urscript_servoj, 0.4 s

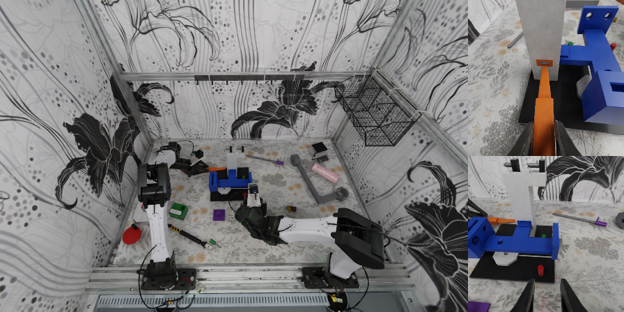R joints 66 95 47 8 56 35, 279 -12 141, 94 7 -35, 7 -100 0, 29. L joints 5 136 103 -52 62 85, 477 201 74, 13 -87 -48, -99 -12 -4, 21. Camera -129 58 895, 64 0 -77, -1 -100 -1
servoj([1.1554, 1.6558, 0.8261, 0.1357, 0.9713, 0.6060]) # right
rq_move(176) # right
servoj([0.0855, 2.3697, 1.7931, -0.8991, 1.0892, 1.4874]) # left
rq_move(198) # left

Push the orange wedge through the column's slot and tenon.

servoj([0.0799, 2.3607, 1.7875, -0.8817, 1.0898, 1.4789]) # left
rq_move(255) # left
